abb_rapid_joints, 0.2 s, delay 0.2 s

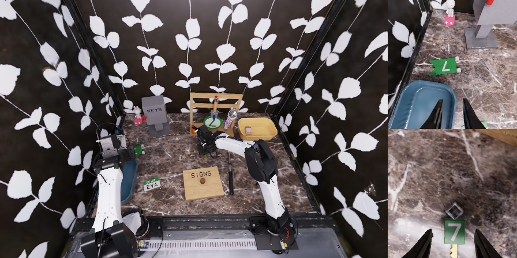R joints 39 126 95 -39 7 19, 403 -7 31, 34 12 -93, 32 -95 -1, 52. L joints 20 58 51 -37 7 6, 297 383 200, 70 11 -71, 17 -99 1, 27. Camera -131 74 873, 64 -2 -77, -1 -100 1
T_ROB_R: MoveAbsJ [38.8,126.0,95.3,-38.5,6.6,18.7], vmax, fine, tool0;
T_ROB_R: g_MoveTo 51.9;
T_ROB_L: MoveAbsJ [19.6,58.3,51.5,-37.3,7.0,6.1], vmax, fine, tool0;
T_ROB_L: g_MoveTo 26.7;

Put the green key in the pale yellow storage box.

T_ROB_R: MoveAbsJ [38.6,127.6,93.9,-36.9,6.7,19.1], vmax, fine, tool0;
T_ROB_R: g_MoveTo 52.6;
T_ROB_L: g_MoveTo 26.9;
